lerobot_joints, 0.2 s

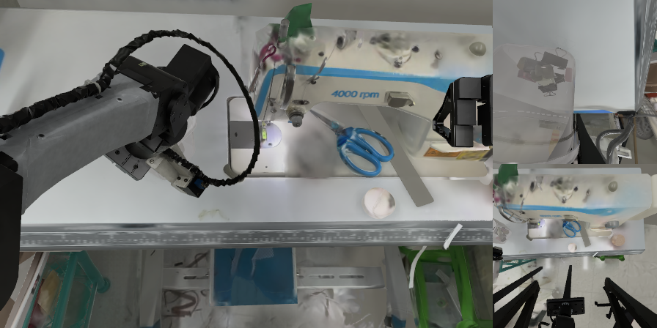R joints -13 78 99 -84 -6 -12, 277 -300 320, 46 -1 -89, -1 -100 0, 93. L joints -31 113 85 -54 -29 93, 385 114 93, 35 35 -87, -82 55 -11, 4. Camera 5 2 691, 51 -10 -86, -4 -100 9
{"right_j1.pos": -13.4, "right_j2.pos": 77.7, "right_j3.pos": 98.9, "right_j4.pos": -84.0, "right_j5.pos": -5.8, "right_j6.pos": -11.5, "right_grip.pos": 100, "left_j1.pos": -30.8, "left_j2.pos": 113.1, "left_j3.pos": 85.1, "left_j4.pos": -53.7, "left_j5.pos": -28.6, "left_j6.pos": 93.4, "left_grip.pos": 5}

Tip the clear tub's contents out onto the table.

{"right_j1.pos": -13.4, "right_j2.pos": 77.7, "right_j3.pos": 98.9, "right_j4.pos": -84.0, "right_j5.pos": -5.8, "right_j6.pos": -11.5, "right_grip.pos": 100, "left_j1.pos": -25.5, "left_j2.pos": 115.1, "left_j3.pos": 99.1, "left_j4.pos": -67.3, "left_j5.pos": -10.4, "left_j6.pos": 83.8, "left_grip.pos": 0}
